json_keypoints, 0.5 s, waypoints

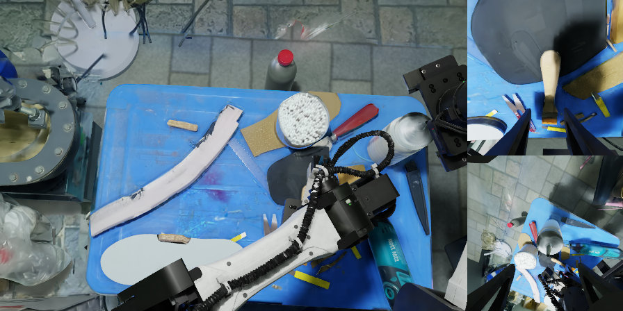R 402 -306 220, 14 -3 -99, -88 -45 -11, 94. L 245 -157 33, -2 3 -100, -10 -99 -3, 47. Camera 204 -33 826, 20 1 -98, 7 -100 0
{"right": {"points": [385.3, -302.1, 338.8, 452.6, -279.8, 226.4, 351.7, -331.3, 213.6]}, "left": {"points": [246.9, -161.5, 153.0, 241.2, -190.8, 32.0, 247.9, -124.0, 34.2]}}

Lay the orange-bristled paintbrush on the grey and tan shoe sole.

{"right": {"points": [385.1, -302.1, 338.4, 452.4, -279.7, 226.1, 351.6, -331.3, 213.3]}, "left": {"points": [247.6, -162.9, 133.6, 244.4, -195.4, 13.4, 250.9, -128.8, 13.9]}}
